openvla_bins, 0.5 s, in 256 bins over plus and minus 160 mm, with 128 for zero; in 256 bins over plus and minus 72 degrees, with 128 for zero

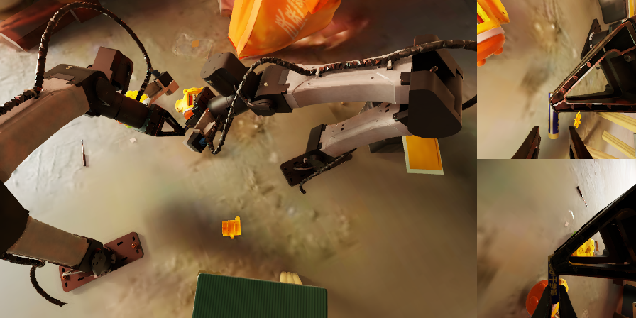R -115 -88 635, -76 24 60, -60 -62 -51, 10. L -147 -67 627, 74 29 60, 59 16 -79, 30. Camera 701, -1 -33 -94

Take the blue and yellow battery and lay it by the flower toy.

128 127 127 128 128 128 0 129 129 128 128 128 128 83
